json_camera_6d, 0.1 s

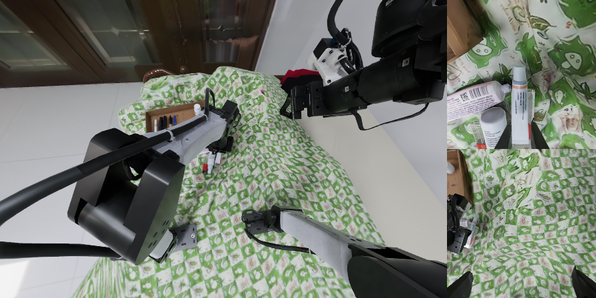R 200 -103 326, -14 -6 99, 98 -11 14, 92. L -16 2 557, 1 32 95, 98 16 -7, 16. Camera 568, 7 -40 -91
{"right": {"position": [0.200, -0.103, 0.326], "rotation": [-0.105, -0.992, -0.073, 0.984, -0.114, 0.136], "gripper": 0.092}, "left": {"position": [-0.016, 0.002, 0.557], "rotation": [0.177, -0.933, 0.312, 0.984, 0.165, -0.065], "gripper": 0.016}}

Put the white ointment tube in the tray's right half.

{"right": {"position": [0.200, -0.103, 0.326], "rotation": [-0.104, -0.992, -0.074, 0.984, -0.114, 0.136], "gripper": 0.092}, "left": {"position": [-0.016, 0.006, 0.567], "rotation": [0.177, -0.933, 0.312, 0.984, 0.165, -0.065], "gripper": 0.027}}
